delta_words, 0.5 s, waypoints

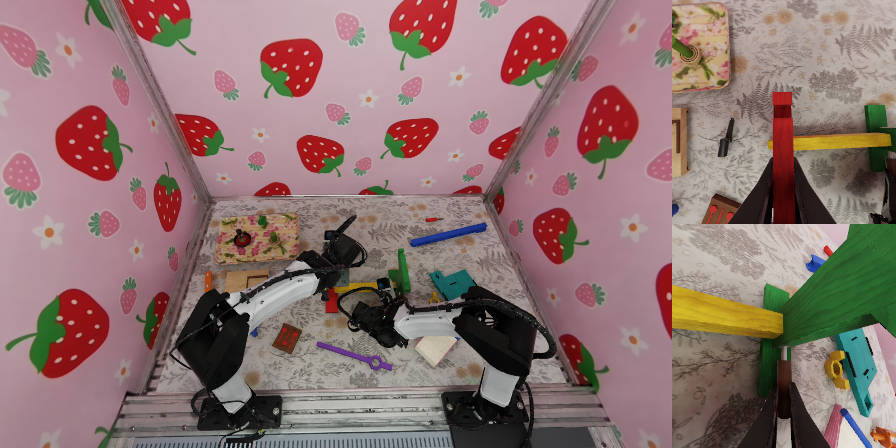R 195 861 373, 38 63 68, 86 -51 0, 13. L -13 762 434, 3 85 52, 100 -2 -2, 17. Camera 893, 0 78 63, 100 0 0

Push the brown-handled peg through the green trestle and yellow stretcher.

R left 2 near 2 tipaway 0 close 13 L down 1 near 1 tipaway 0 open 14
